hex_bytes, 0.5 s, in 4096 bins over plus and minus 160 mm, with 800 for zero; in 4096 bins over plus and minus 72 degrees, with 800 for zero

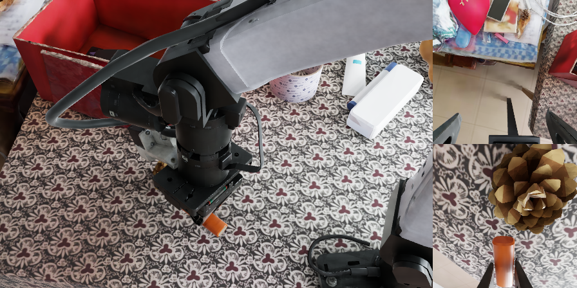R -18 519 264, -2 99 -10, 66 9 75, 20. L -464 254 401, -6 88 47, 100 1 10, 92. Camera 555, 0 82 58, 100 0 0

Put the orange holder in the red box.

9E99AA2977F786D74CFFF800800800800800800000
